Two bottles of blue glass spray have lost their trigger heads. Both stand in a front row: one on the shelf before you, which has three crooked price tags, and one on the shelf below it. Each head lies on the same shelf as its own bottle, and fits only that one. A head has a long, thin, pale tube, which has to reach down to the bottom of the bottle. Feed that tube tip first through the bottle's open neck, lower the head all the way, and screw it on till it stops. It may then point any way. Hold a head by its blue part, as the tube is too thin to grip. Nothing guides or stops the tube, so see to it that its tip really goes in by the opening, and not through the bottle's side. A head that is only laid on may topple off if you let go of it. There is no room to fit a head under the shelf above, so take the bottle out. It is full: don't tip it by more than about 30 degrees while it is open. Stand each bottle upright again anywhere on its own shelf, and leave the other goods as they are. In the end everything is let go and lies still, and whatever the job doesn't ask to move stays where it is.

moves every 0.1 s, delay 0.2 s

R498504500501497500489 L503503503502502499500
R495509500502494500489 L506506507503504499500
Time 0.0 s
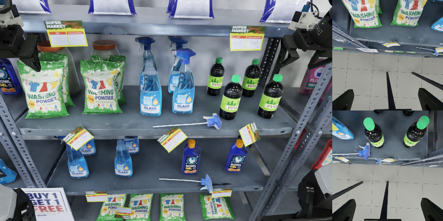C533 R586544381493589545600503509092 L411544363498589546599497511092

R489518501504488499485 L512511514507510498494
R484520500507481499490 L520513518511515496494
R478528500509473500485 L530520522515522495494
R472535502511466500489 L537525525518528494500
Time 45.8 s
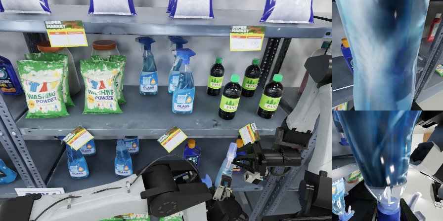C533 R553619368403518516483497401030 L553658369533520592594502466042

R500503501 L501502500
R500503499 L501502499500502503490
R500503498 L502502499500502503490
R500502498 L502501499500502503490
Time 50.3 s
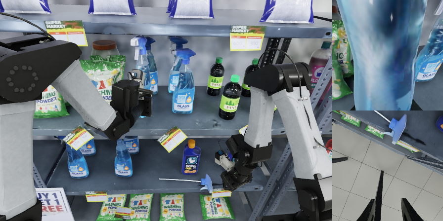C533 R564669377492597524586495551037 L479585411517517597598500483042

R488545533511452488500 L517521542500504500490
R488544536512452488500 L513528532499504500490
R487543536512453489500 L512535526499504501490
R489537531510458491500 L510537519499503501490
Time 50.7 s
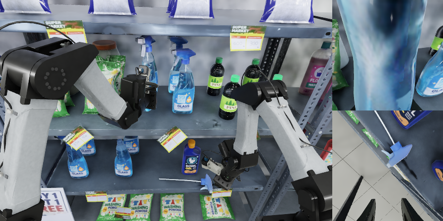C533 R560683392490593534555477580037 L483587424518518597598500482042

R491532526509463492500 L509535517499503500490
R493523515506472494500 L508530514500503500490
R495518505502479496500 L508524513501503499490
R497513496499486497500 L507519512
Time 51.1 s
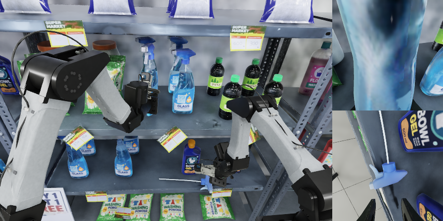C533 R557694406483590541520462591037 L484596427518520596598501481042

R499510492498491498500 L507518511
R500509490498495499500 L506516510
R501509489497497500500 L506515510
R501509489497497500500 L506514510
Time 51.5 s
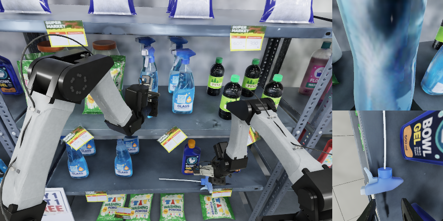C533 R555696408481589541507459591037 L484598428518519596598501481042

R501509489497497500500 L506514510
R501508491498498500500 L506514510
R500504495 L506514510
R500502498 L504515506
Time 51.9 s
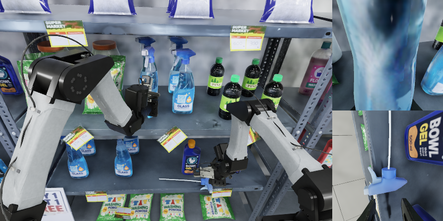C533 R556697406480590540505461592037 L484598428519519596598500481042

L503514503
L502509501
L501505500
L500505499
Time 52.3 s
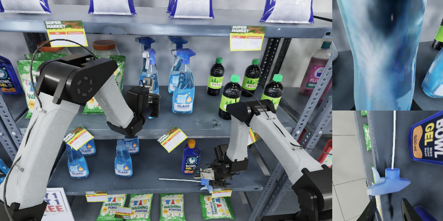C533 R555698405479590539505461592037 L486600430520518596598500479042

L500505499
L500505499499500501540
L500505499499500501540
L500507499498500501531
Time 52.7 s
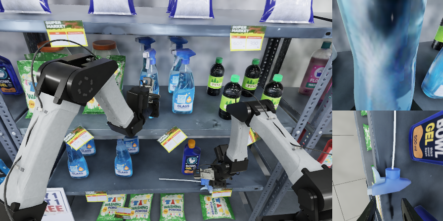C533 R556698405479590539505461592037 L486600431521517596598500479046

L497519494494500503500
L497520493494500503500
L497518494495500503500
L497516494495500502500
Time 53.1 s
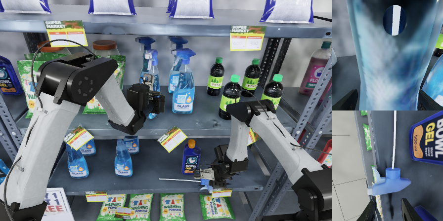C533 R556698405479590539505461592037 L487597432521514597598499479081

L498512495497500502500
L499507496
L498502493
L498499489
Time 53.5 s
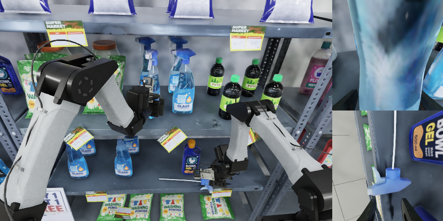C533 R556698405479590539505461592037 L486600431521518596598500479081

L497493480
L496483473
L493474465503499498500
L495467459504500498500
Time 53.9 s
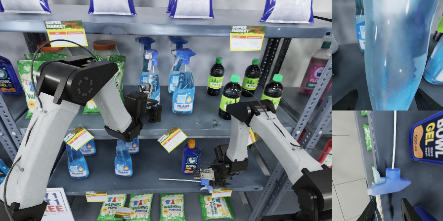C533 R556698405479590539505461592037 L483606426520523595598502479081

L490474455503499500500
L485484454501498501500
L479500455498498505500
L476510456497499507500
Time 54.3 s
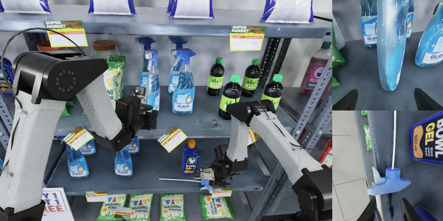C533 R556698405479590539505461592037 L479603411521525595597503477081

L474521460496500511500
L474529464495502513500
L474537473494504516500
L475548478492506518500
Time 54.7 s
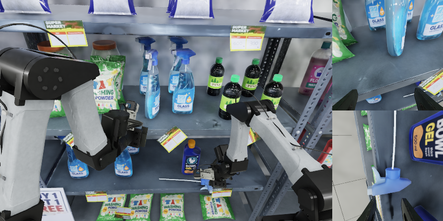C533 R556698405479590539505461592037 L471610395519534592597510476081

L475561484490509519500
L478564488490512518500
L480564495491515516500
L482563501492517514500
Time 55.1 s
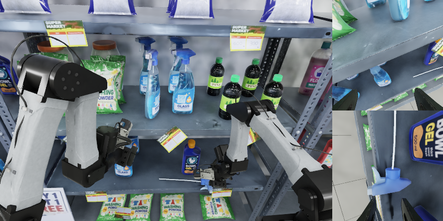C533 R556698405479590539505461592037 L461627388517545588592524470081

L484558510495519508500
L484556514497520504500
L481553516499521497500
L480550517501523492500
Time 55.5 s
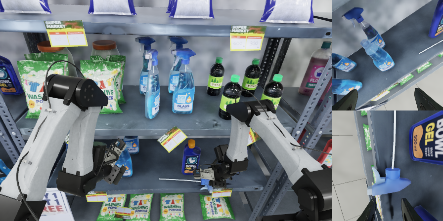C533 R556698405479590539505461592037 L450650388520558579584532456081

L477545518504524485500
L477542517505525480500
L477536515508525475500
L477528515511525471500
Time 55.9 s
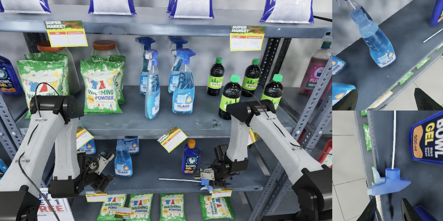C533 R556698405479590539505461592037 L437669394535557574580523445081

L481519511512524471500
L485512508512522472500
L494503503511518478500
L498500500508514482500
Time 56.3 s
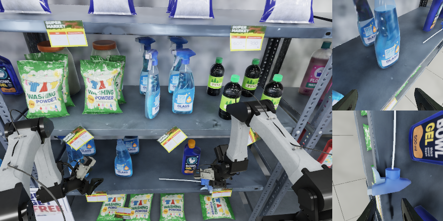C533 R556698405479590539505461592037 L424683402560540570575505434081

L504497497504510488500
L505497496502507492500
L504497497501505495500
L503499498500503496500
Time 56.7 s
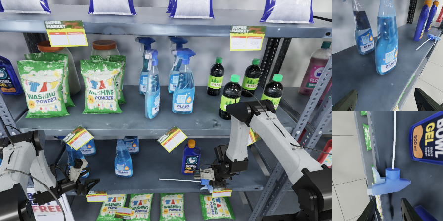C533 R556698405479590539505461592037 L422684403572525565567500426081

L502500498500502497500
hold
hold
hold
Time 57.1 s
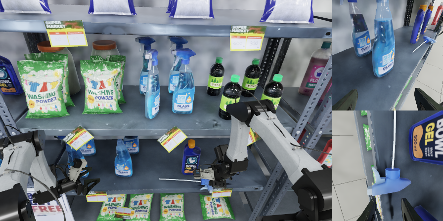C533 R556698405479590539505461592037 L423684402574523563565498424081

hold
hold
hold
R498502502499500500500 L503501505500500500507
